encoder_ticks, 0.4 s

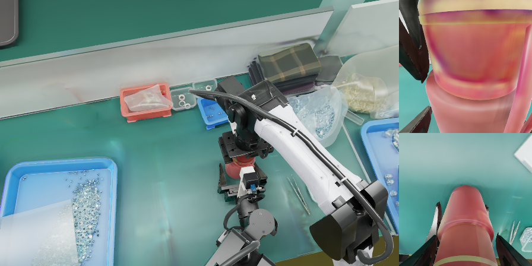R joints 20 132 126 -90 0 18, 398 -81 110, -8 -2 -100, 4 -100 2, 71. L joints -53 138 53 80 -50 -2, 395 -73 41, 100 -4 -5, -5 -100 -3, 83. Camera 192 77 810, 38 -8 -92, -21 -98 0
2280,3546,3485,1030,2051,2255,71,1449,3621,2655,2961,1481,2028,83

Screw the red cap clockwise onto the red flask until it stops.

2267,3477,3518,1028,2054,2245,72,1487,3459,2590,2778,1660,1981,84
